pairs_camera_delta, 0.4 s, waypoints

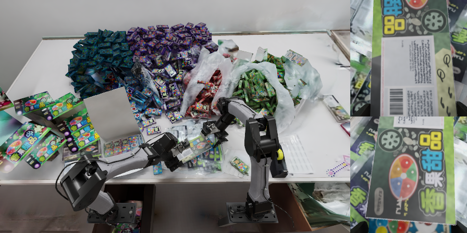R 177 121 954, -46 73 50, -53 -68 50, 91. L 9 195 899, 47 23 85, 46 76 -46, 86. Camera 917, -3 -56 -83

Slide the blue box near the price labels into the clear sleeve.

R: position x=+22 y=-8 z=+6 rotation rx=+0.2 ry=+3.3 rz=+6.5 grip=+1 | L: grip=-11
